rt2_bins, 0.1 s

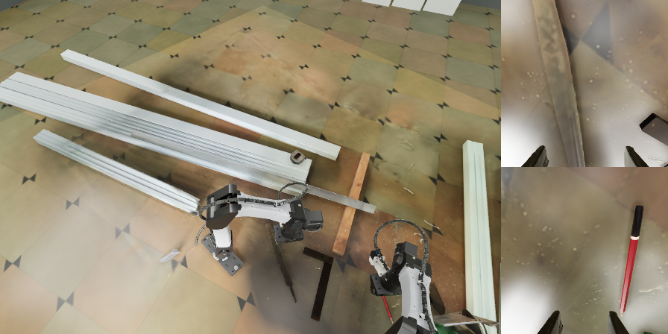R 298 -215 83, -8 -2 -100, 76 -65 -4, 38. L 201 137 87, -1 3 -100, 83 -55 -2, 60. Camera -164 -40 1095, 41 42 -81, 72 -70 0

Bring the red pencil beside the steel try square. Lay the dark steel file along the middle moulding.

0 130 124 124 128 129 128 152 123 125 124 127 128 129 94
